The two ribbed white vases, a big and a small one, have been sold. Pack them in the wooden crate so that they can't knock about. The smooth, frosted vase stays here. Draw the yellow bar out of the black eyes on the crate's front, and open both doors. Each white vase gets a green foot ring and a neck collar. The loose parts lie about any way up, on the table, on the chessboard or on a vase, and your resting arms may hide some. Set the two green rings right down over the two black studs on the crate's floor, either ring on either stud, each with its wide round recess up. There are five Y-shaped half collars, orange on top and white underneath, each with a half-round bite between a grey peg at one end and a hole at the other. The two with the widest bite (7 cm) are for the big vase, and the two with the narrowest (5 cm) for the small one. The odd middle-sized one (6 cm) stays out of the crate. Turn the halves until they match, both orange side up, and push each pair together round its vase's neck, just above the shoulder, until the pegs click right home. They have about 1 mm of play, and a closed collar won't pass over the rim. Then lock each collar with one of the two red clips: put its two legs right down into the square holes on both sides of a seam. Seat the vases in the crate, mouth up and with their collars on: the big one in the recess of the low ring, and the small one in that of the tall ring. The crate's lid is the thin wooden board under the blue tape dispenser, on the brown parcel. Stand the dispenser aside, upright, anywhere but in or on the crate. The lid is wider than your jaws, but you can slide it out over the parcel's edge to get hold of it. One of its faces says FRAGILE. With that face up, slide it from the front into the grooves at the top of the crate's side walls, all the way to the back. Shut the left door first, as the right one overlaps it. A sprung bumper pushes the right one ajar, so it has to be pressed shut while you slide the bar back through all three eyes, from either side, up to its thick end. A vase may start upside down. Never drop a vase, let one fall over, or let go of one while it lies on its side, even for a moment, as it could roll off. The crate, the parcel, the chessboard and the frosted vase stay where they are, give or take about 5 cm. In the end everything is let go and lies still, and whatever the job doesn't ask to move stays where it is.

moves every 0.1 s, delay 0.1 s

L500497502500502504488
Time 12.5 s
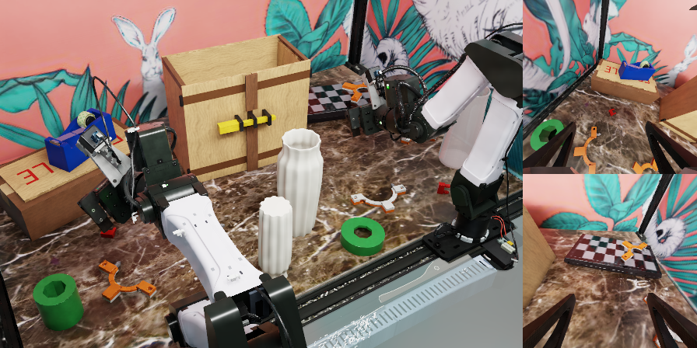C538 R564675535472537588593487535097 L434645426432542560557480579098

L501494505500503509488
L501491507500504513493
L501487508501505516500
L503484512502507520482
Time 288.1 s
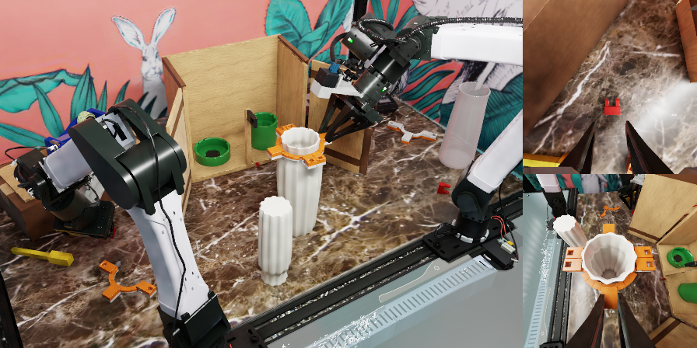C538 R531646462435570470458500591019 L421691445509587548598499482041

L501512502
L501511502
L501512501
L502512501
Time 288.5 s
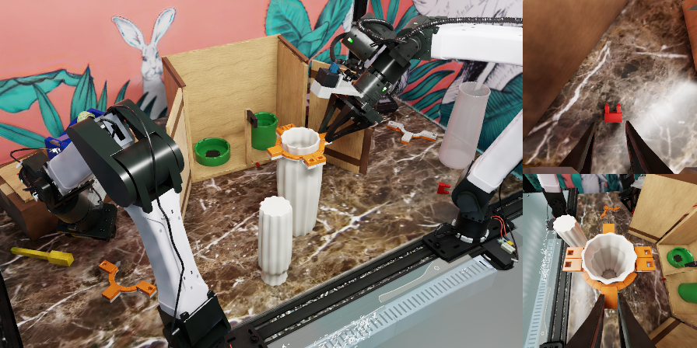C538 R531646462435570470458500591019 L421693446508587549598500483041

L502511500498499498500
L503511500498500498500
L501508500
L500505501499499499500
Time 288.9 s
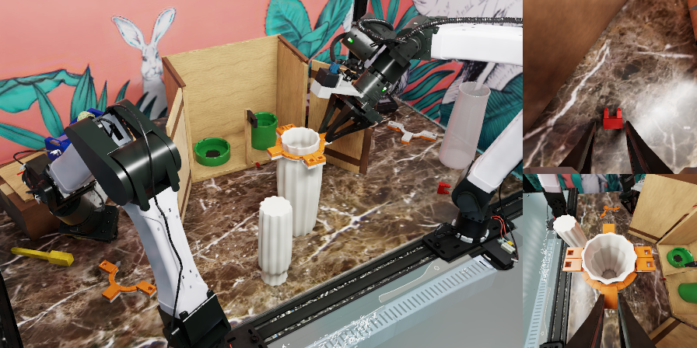C538 R531646462435570470458500591019 L421696447509587548598500483041

L499502500
hold
hold
hold
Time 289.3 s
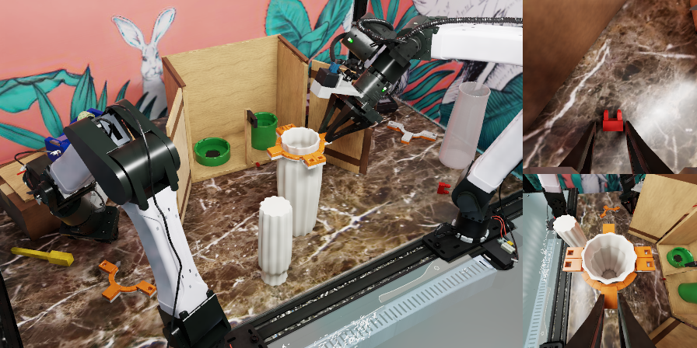C538 R531646462435570470458500591019 L421696448509587548599499483041

L500502499
L500502499
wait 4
L501502499499500499473
L502501498499500499473
L503491497498500499484
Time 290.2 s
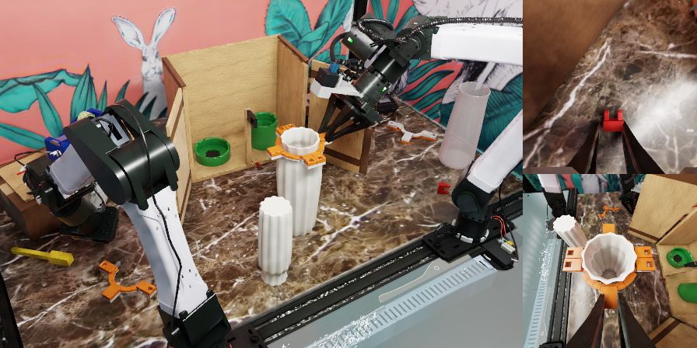C538 R531646462435570470458500591019 L421697447509587548599499483028

L504481496498500498490
L503469497499500499490
L501459500501500501490
L498454502503500503490
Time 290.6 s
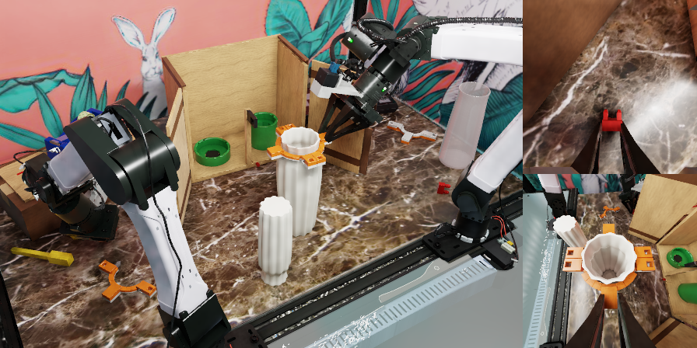C538 R531646462435570470458500591019 L422694447511588546599496484025

L497457503503500503490
L500473501
L502487499
L503496498
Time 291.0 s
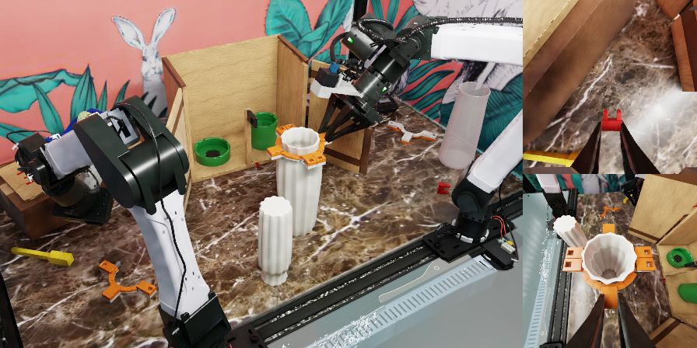C538 R531646462435570470458500591019 L420685448508587548599499484025

L502499499500501500490
L502500499
L502500499
L502500499
L502500499
L502500499
L502500499
L502500499
L502500499
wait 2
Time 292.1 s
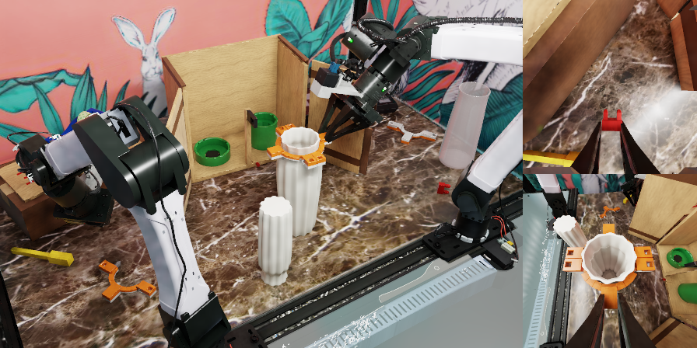C538 R531646462435570470458500591019 L421686447509588547599499484025

L500498500
L500498500
L500498500
L500498501
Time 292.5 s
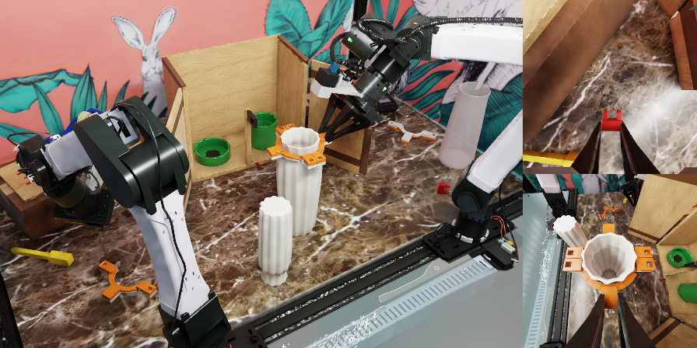C538 R531646462435570470458500591019 L421686447509588547599499483025

L504485495499504503490
L509472490497508506490
L512457486496512510490
L512444486497514514490
L511436487498516517490
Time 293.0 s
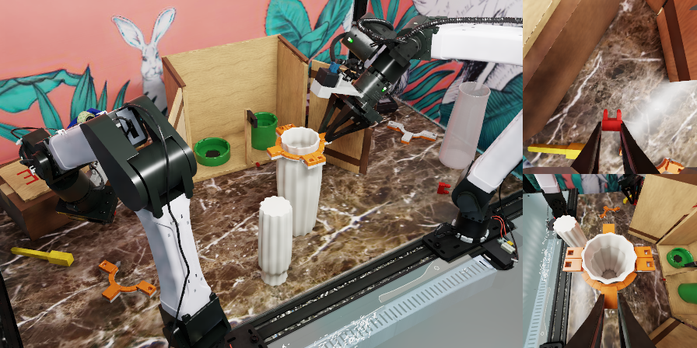C538 R531646462435570470458500591019 L424680445508589544597503475025

L512435485497517519490
L513438485496518519490
L513442484495518520490
L512448485495518520490
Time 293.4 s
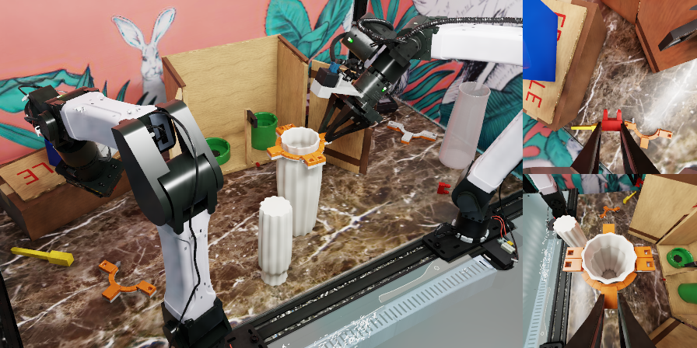C538 R531646462435570470458500591019 L427660443498590544588522459025

L511452485495517520490
L510456486495517520490
L509458486496517520490
L510461487496517520490
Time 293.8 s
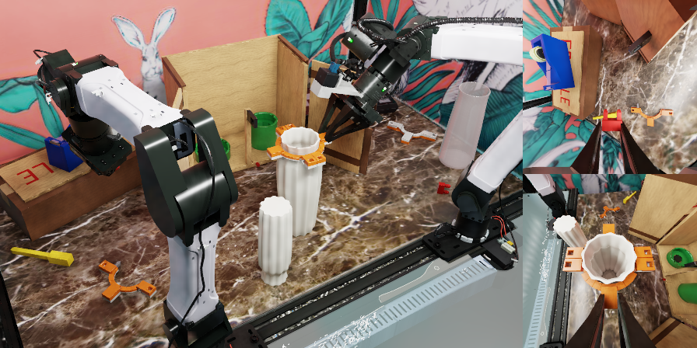C538 R531646462435570470458500591019 L431646441489590543573536442025

L511463488496516521490
L512465490496516521490
L512466491497516522490
L512468491497516522490
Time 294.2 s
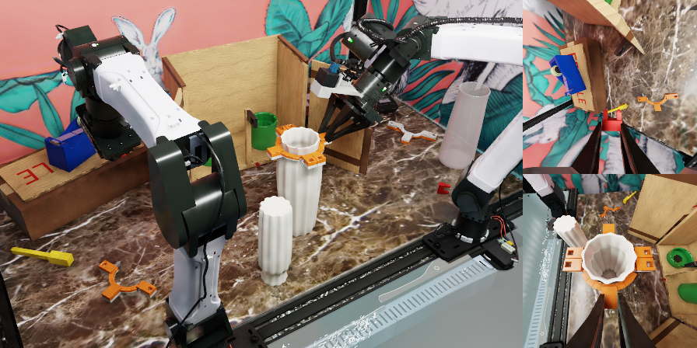C538 R531646462435570470458500591019 L436637439480588543553546429025

L513470491498515522490
L514477491496515522490
L515483491496514521490
L516485493496514522490
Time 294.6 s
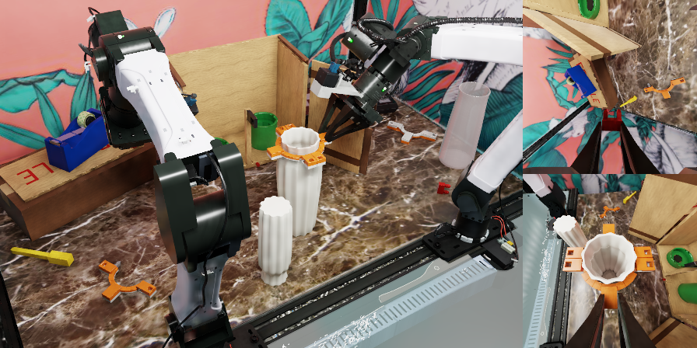C538 R531646462435570470458500591019 L444629438471584546524553419025

L516486494497513522490
L518485496498513522490
L519485496499512523490
L521488495498511523490
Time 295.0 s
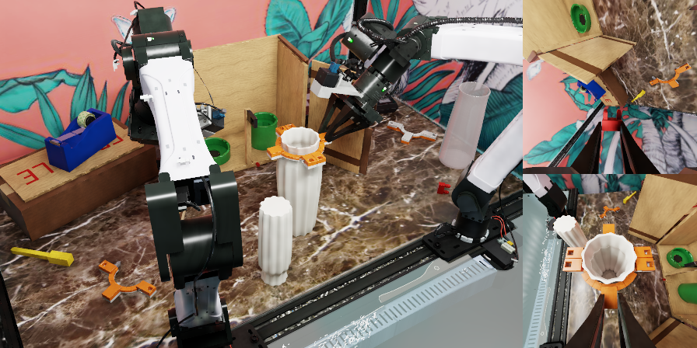C538 R531646462435570470458500591019 L452627438465580549500552415025

L522490493497511523490
L523491493498509521490
L523492493499507520490
L519494495500504518490
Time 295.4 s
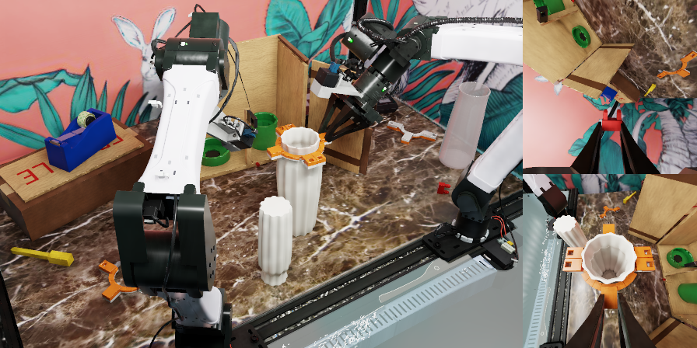C538 R531646462435570470458500591019 L465625438461574555472547416025

L514496497501502516490
L509498500500500514490
L510499502499501513490
L519495503501504514490
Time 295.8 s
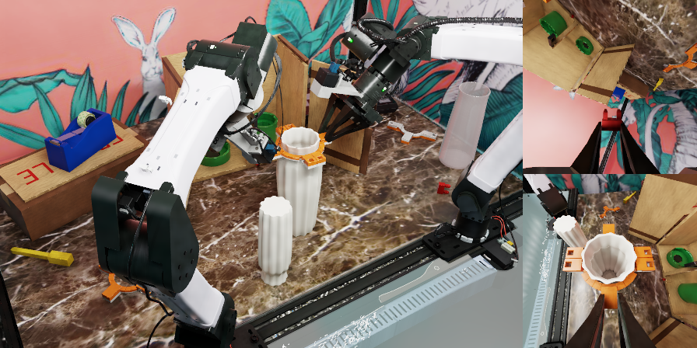C538 R531646462435570470458500591019 L474625438457569558456541420025

L527491504503507515490
L523488503504506513490
L523488504505505513490
L526487504505506513490
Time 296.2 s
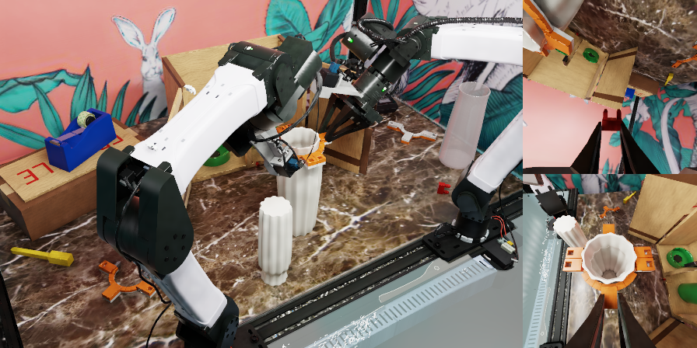C538 R531646462435570470458500591019 L485627439457565562441532426025

L526488504505506513490
L528491505504507513490
L528493505504507514490
L529492505504507513490
